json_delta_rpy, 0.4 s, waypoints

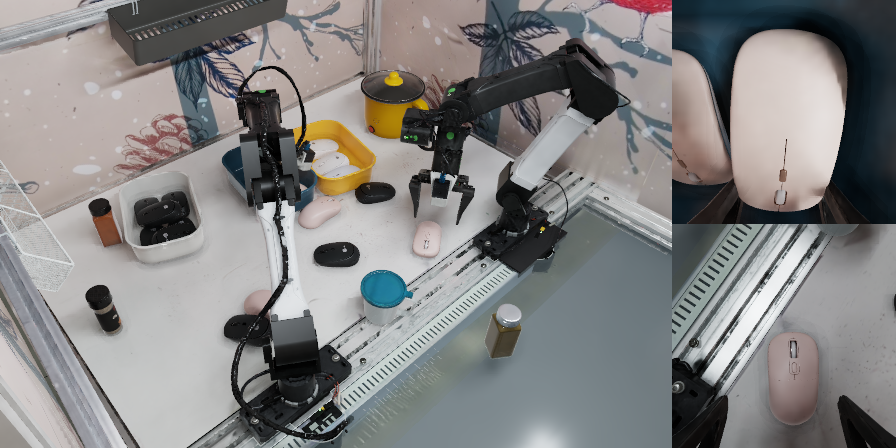R 95 -153 78, -26 40 -88, 83 55 0, 86. L 417 47 41, -2 -2 -100, -99 11 2, 55. Camera -421 578 859, 55 -48 -68, -66 -75 -1

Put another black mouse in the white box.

{"right": {"position": {"x": 0.0, "y": -0.1, "z": -0.1}, "rotation": {"roll": -0.1, "pitch": 0.0, "yaw": 0.0}}, "left": {"position": {"x": 0.8, "y": -2.2, "z": 4.1}, "rotation": {"roll": -1.4, "pitch": -0.3, "yaw": -0.5}, "grip": 0.74}}
